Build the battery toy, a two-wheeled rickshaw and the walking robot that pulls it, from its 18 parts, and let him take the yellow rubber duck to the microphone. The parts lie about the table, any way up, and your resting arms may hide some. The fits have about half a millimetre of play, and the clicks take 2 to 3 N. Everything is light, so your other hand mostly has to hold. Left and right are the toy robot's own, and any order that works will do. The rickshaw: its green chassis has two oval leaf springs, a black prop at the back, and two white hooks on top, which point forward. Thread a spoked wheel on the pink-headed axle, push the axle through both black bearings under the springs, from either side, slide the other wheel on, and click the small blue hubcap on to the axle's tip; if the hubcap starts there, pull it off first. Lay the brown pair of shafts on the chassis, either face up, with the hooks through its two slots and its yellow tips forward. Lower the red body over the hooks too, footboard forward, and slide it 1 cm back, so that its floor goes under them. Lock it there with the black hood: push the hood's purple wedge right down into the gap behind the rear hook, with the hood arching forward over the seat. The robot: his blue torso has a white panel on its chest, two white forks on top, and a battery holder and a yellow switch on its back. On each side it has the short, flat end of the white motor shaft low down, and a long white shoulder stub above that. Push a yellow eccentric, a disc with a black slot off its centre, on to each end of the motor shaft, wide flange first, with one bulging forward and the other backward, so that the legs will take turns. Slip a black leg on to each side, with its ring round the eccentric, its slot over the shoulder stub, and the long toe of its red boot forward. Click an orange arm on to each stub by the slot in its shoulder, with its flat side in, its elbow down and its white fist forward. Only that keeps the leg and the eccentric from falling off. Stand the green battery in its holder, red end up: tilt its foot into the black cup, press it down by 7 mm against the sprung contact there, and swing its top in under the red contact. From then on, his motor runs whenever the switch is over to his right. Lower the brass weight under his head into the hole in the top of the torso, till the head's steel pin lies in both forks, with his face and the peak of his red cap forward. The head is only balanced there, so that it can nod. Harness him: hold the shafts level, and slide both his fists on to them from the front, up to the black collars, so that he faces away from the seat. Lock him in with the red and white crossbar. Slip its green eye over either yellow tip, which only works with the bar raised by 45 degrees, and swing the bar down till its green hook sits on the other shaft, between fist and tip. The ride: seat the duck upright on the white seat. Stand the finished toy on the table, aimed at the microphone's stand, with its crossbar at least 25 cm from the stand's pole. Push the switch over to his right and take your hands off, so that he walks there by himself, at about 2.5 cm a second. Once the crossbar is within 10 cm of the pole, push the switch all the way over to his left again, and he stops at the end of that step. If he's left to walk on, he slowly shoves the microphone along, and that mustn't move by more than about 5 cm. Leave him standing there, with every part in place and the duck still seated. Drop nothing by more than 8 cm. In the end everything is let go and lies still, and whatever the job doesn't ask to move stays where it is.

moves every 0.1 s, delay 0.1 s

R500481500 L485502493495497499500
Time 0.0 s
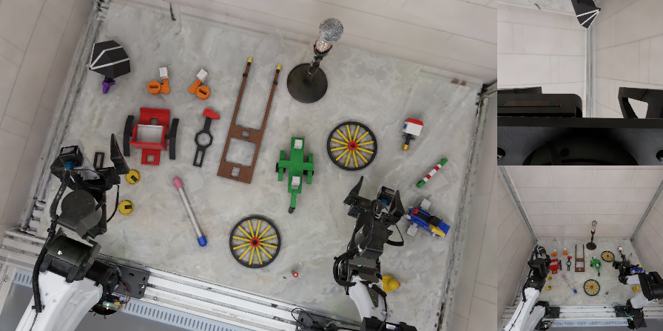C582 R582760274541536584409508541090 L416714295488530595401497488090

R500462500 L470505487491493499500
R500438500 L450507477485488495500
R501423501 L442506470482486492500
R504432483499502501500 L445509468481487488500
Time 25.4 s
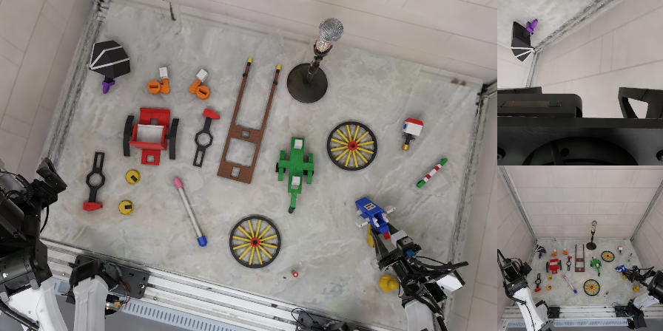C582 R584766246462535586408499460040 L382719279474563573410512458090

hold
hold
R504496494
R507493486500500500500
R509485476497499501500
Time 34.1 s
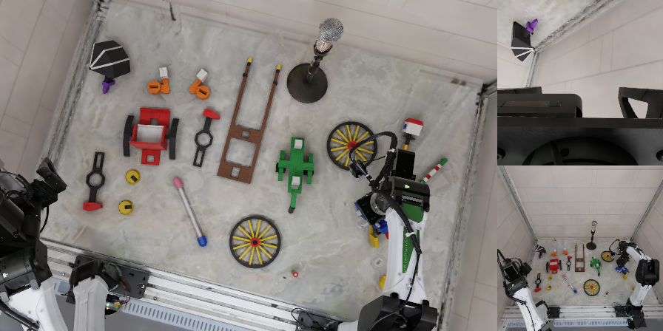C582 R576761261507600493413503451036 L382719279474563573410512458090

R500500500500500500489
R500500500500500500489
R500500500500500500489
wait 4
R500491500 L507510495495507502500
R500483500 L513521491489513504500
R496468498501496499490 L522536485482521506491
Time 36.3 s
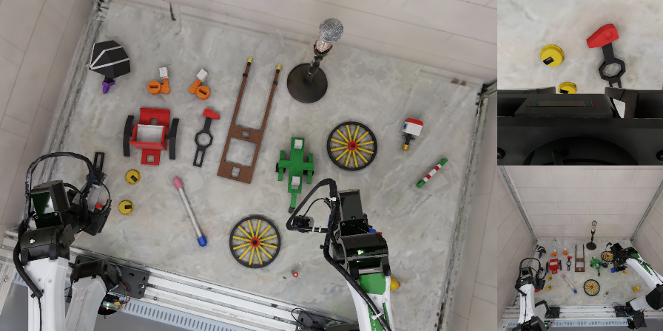C582 R551737246516597518486521403032 L406760262509596527413494550056

R469482491506462490490 L521534485491522497500
R471483490506464490490 L515528493495514497500
R474484491507466490490 L512524497497508498500
R478486493506471490490 L509515498499505498500
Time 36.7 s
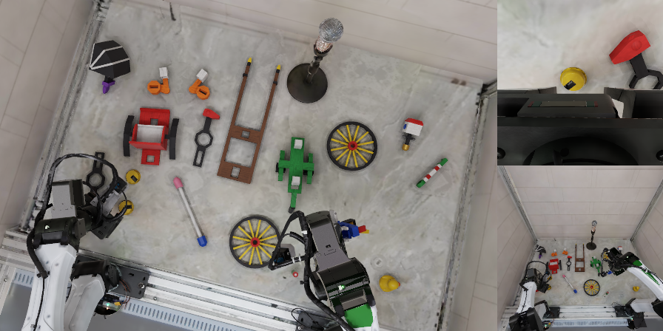C582 R541731241513594531526527407032 L411770259514598516425500566055

R481488494506475491490 L507508498499503498500
R486490498505481493490 L505504496498502498500
R489492499504485494490 L505504493497502498500
R494495502503492495490 L505504491497501498500
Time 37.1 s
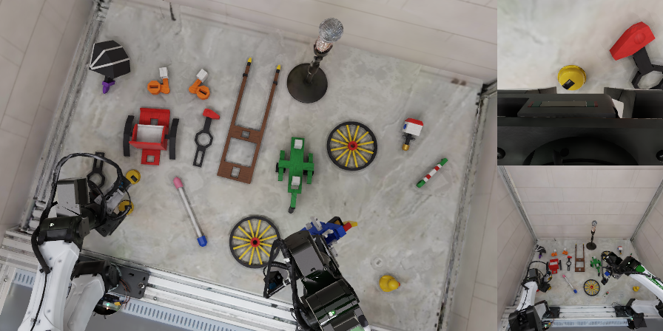C582 R535728237510592539551529419032 L411772261514597518426498567055

R497497504502496497490 L505504491496501498500
R500498504502498498490 L505504490496501498500
R500498505 L505504490496502498500
R500498505 L505504490496501498500
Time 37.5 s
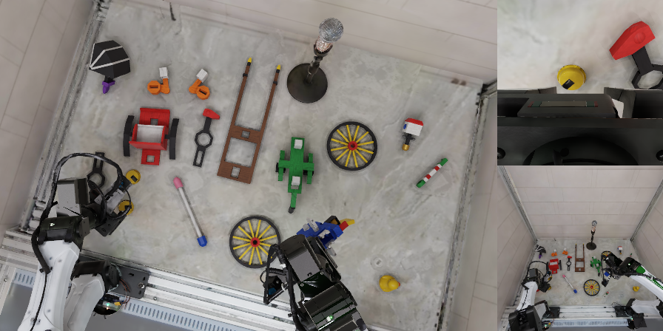C582 R534727236510591540556528422032 L411772261514597518426498568055

R500498505 L505504490496501498500
R500498505 L504504490496501498500
R500498505 L504504490496501498500
R500498504 L505504490496501498500
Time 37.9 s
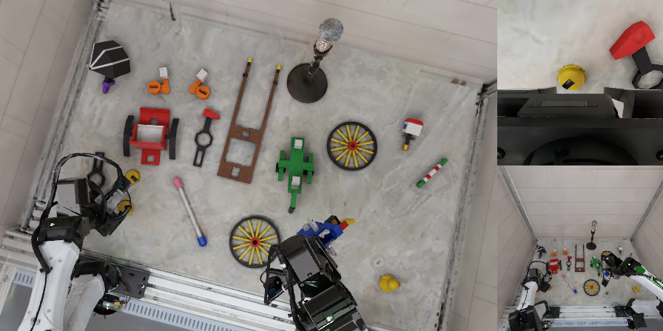C582 R534727236510591540557528423032 L411772261514597518426498568055

R499498504 L505504490496502498500
R499499504 L505504490496501498500
R499499503 L504504490496501498500
R498499503 L504504490496501498500
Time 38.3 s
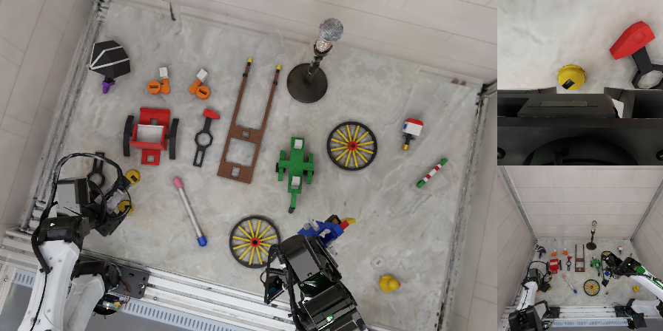C582 R534727237511591541557528423032 L412772261514597518426498568055

R499499503 L504504490496501498500
R499499503 L505504490496502498500
R499499503 L505504490496502498500
R498499502 L504503491496501498500
R498499502 L504503491496501498500
R499499502 L504503491496501498500
R499499502 L504503491496501498500
R499499502 L504503491496501498500
R499499502 L504503492497501498500
R499499502 L503503493497501498500
R499499502 L502502495
R499499502 L502501497
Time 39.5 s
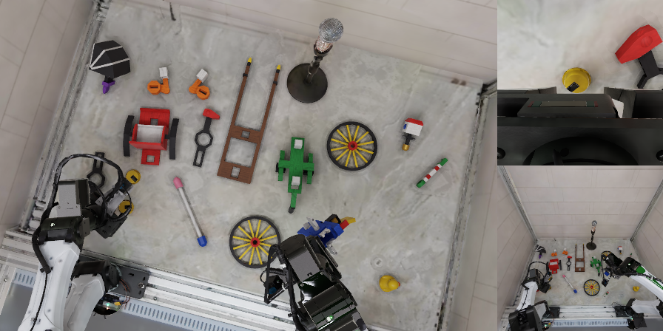C582 R534727237511590541557529423032 L412773259516598516427501568055

L501501498
L501501498
L501501498
L501499499494493499500
L501498500490484498500
L501495503485474497500
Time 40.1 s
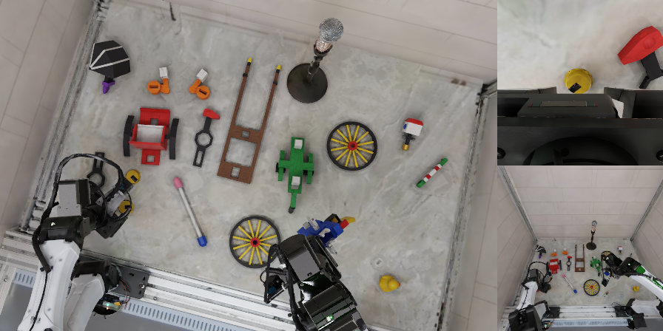C582 R534727237511590542557529423032 L413774259517598513425504566055

L500491508484468498500
L499489508483464500500
L498490506481462501500
L497491503480461503500
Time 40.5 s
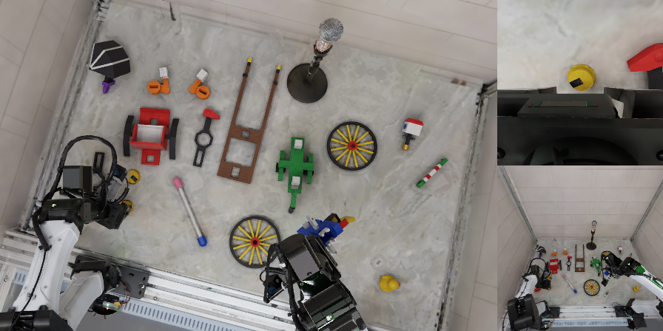C582 R534727237510590542557529423032 L414772261519598501411517542055

L496492502480461505500
L496492501480461507505
L496492500479461509505
L495492499480463510500
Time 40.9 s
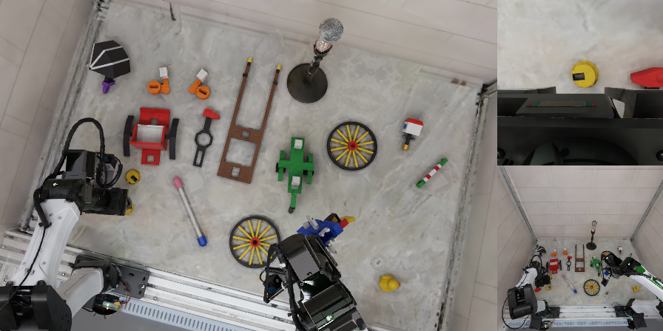C582 R534727237510590542557529423032 L415770264519597489402520505057

L495493498481465511500
L495499495484471511500
L496505493486476510500
L496511491490484508500
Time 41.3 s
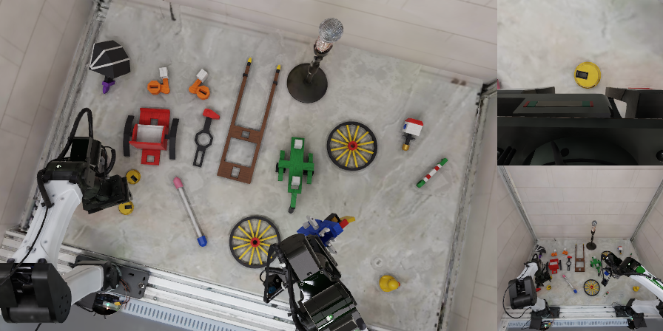C582 R534727237510590542557529423032 L415770265519596479405513472059

L496514492493490507500
L495511493496494506500
L495508496497497505500
L494504499499498505500
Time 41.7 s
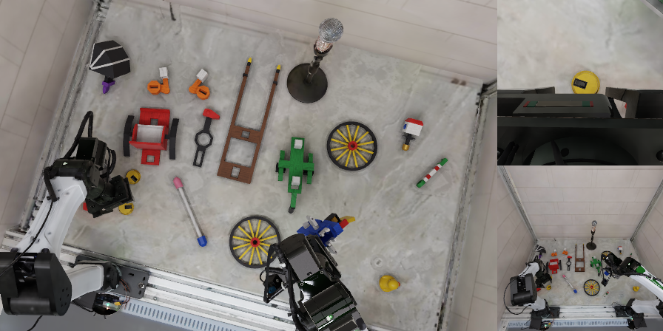C582 R534727237510590542557529423032 L416773263519595474408508462059

L494502499499499505500
L494502498499499505500
L494502498499499504500
L494502498499499504500
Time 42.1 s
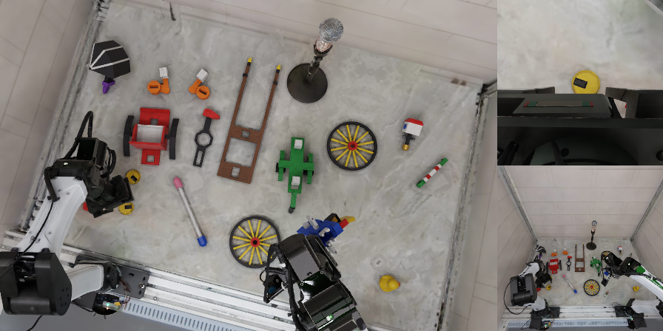C582 R534727237510590542557529423032 L416773263519595475408508461059

L494502498498499504500
L494501497498500504500
L494501497498499504500
L494501497498499504500
L494501497498499504500
L494501497498500504500
L494501497498500504500
L495501497498500504500
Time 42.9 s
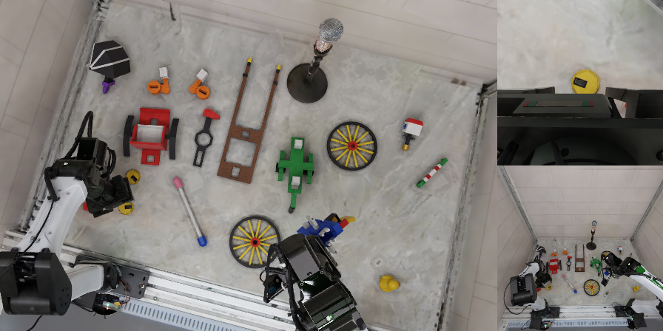C582 R534727237510590542557529423032 L416773263518595475408508461059

L495501497498499503500
L495501497498499503500
L496501497498499503500
L496501497498500503500
L496501497498500503500
L496501497498500503500
L496501497498500503500
L496501497498500503500
L496501497498500503500
L496501497498500503500
L496501497
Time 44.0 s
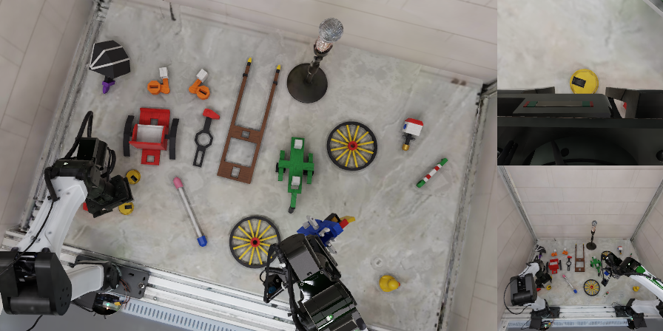C582 R534727237510590542557529423032 L415773263517595475408506461059

L497500498
L498500498
L499499498
L499499498
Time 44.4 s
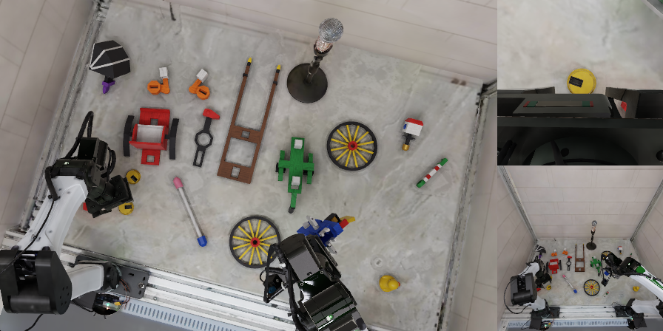C582 R534727237510590542557529423032 L415774263516595474408505461059

L500499498
L500506496
L501512495
L501516495
L501513499
L501511502
L501510503
